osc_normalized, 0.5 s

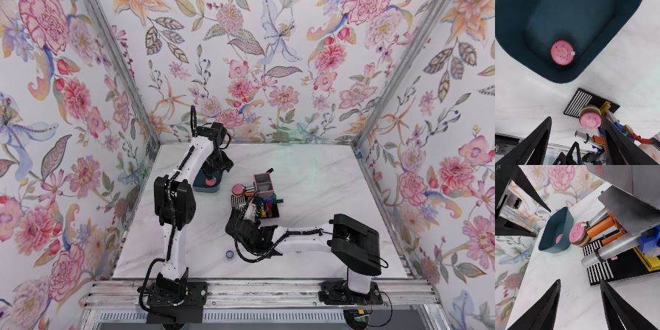R 261 92 118, 84 26 -47, -5 -84 -55, 55. L 412 178 161, 8 -9 -99, 57 -81 12, 71. Camera -124 71 882, 63 -1 -77, 0 -100 1

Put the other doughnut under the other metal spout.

[0.000, 0.000, 0.000, 0.000, 0.000, 0.000, -0.17, 0.081, 0.094, -0.029, 0.042, -0.070, -0.540, -0.53]
